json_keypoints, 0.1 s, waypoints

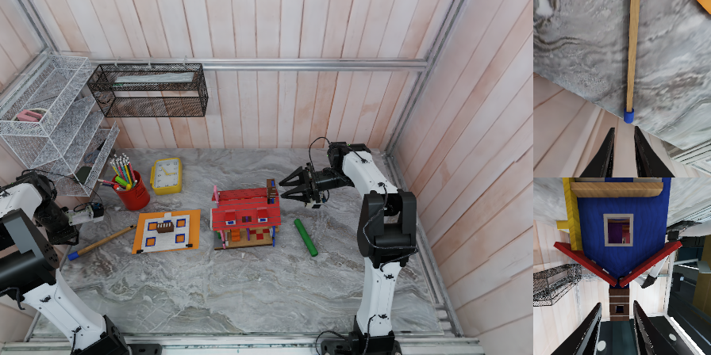R 376 -122 218, -8 96 -26, -100 -7 2, 39. L 305 514 79, 1 5 -100, -83 -56 -4, 26. Camera -124 -62 877, 64 -1 -77, -1 -100 0
{"right": {"points": [385.1, -237.1, 249.4, 405.1, -119.5, 217.3, 346.8, -123.8, 218.4]}, "left": {"points": [303.7, 507.7, 198.8, 285.9, 500.9, 78.1, 324.2, 526.9, 79.8]}}

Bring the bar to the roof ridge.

{"right": {"points": [384.5, -237.2, 249.3, 404.8, -119.6, 218.0, 347.6, -123.4, 219.0]}, "left": {"points": [303.6, 502.8, 190.6, 284.3, 492.3, 70.4, 323.1, 517.8, 70.9]}}
